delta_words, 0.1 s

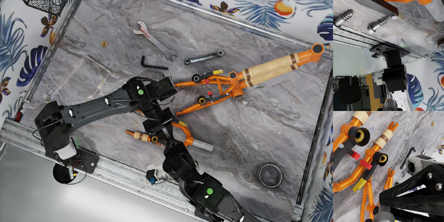R 25 978 136, -26 67 69, -42 -72 54, 39. L 15 1005 163, 45 66 -60, 86 -14 49, 12. Camera 1181, 0 97 25, 100 0 0

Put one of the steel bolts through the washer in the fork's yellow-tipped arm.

R right 2 down 11 near 3 tipnear 1 ccw 1 tipright 1 open 1 L right 0 close 12
